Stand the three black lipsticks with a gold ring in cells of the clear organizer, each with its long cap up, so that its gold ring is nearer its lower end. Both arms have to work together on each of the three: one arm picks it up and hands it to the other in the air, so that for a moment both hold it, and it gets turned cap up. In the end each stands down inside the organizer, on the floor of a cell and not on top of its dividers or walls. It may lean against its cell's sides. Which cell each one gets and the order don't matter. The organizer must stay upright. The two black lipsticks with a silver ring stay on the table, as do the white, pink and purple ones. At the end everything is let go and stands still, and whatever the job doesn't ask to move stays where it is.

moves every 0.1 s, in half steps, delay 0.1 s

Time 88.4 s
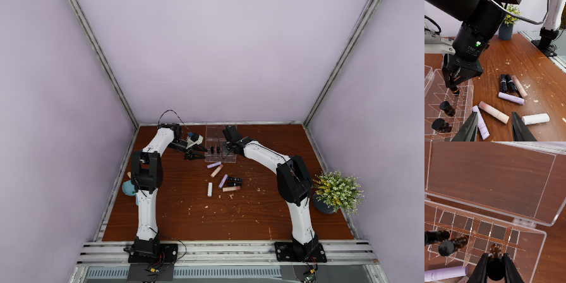C551 R517701401487578561598500522018 L488682377592534482482499402039

R502520499
R502518499
R500514500
R500512500
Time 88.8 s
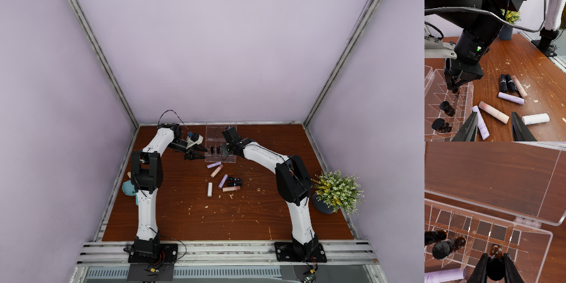C551 R517703401487578561598500522018 L488682377592534482482499402039

R502510499
R502510499
R501510497
R501510497
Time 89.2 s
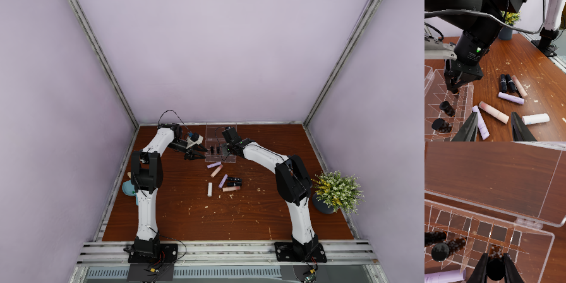C551 R517703401487578561598500522018 L488682377592534482482499402039

R501510497
R503510497
R503510497
R503510497
R501508497
R501508497
R502508499
R501508497
R502508499
R501506497
R502506499
R502506499
R502506499
R501506497
R501506497
R501506497
R502506499
R502504499
R502504499
R499504498
R499504498
R499504498
R499506498
R499508498
R499506498500500500515
R499504498500500500515
R498502501500500500514
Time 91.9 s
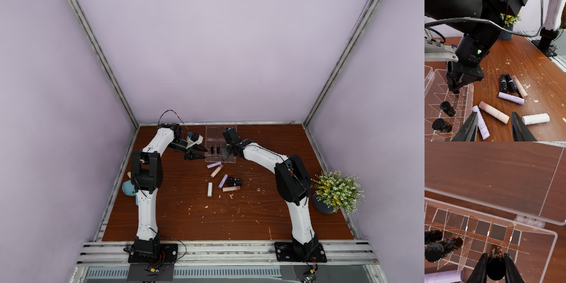C551 R517705401487578561598500522025 L488682377592534482482499402039

hold
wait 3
R499484498
R500470494
R503452489
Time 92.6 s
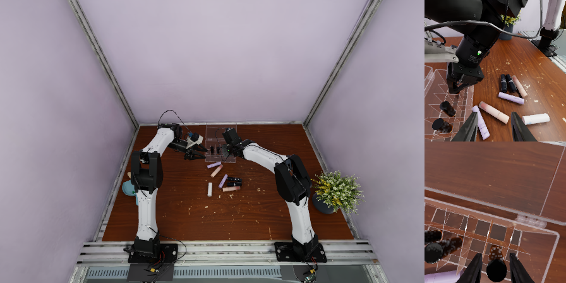C551 R517705401487579560598499522032 L488682377592534482482499402039

R506430485
R517406475503500503513
R528384463506500504513
R545382451508500506507
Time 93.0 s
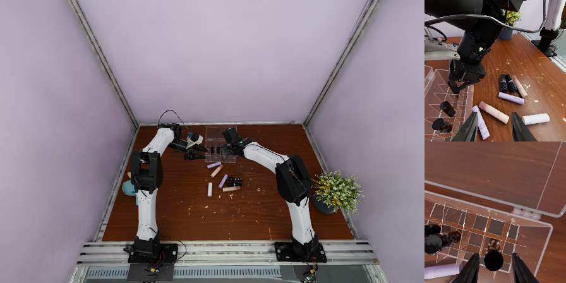C551 R518702399488580558598498522041 L488682377592534482482499402039

R558400445506500504500
R562432446
R544462460
R535474465
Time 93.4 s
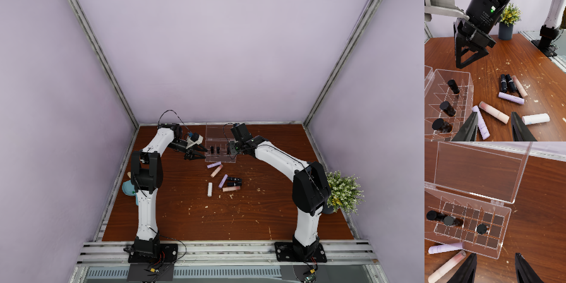C551 R526689393487578561598500521045 L488682377592534482482499402039

R530474465
R532470464
R530460469
R525460475
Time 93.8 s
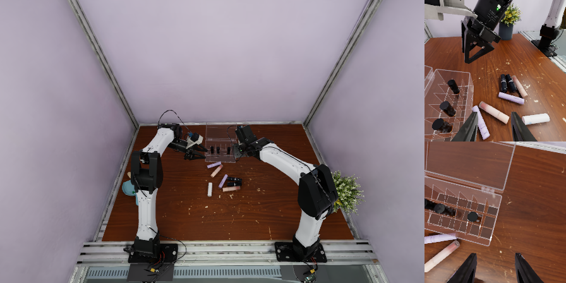C551 R530689389488580559598499521045 L488682377592534482482499402039

R522466478
R520472478
R520472478
R518470477
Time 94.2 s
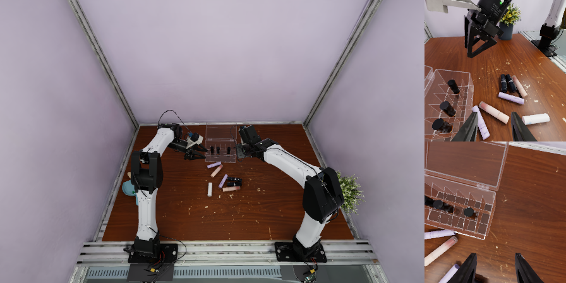C551 R533688387488579560598499521045 L488682377592534482482499402039

R516468480
R511470484
R508472487
R508476487
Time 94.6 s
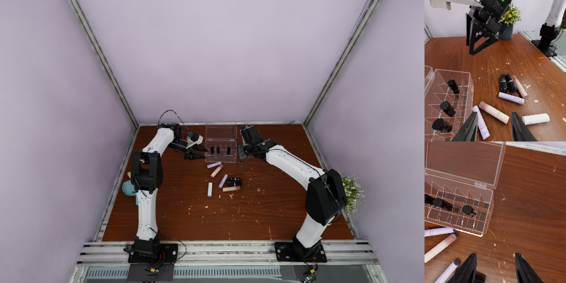C551 R534687386487579560598500521045 L488682377592534482482499402039

R508478487
R508478487
R508476487
R506474487
R506474487
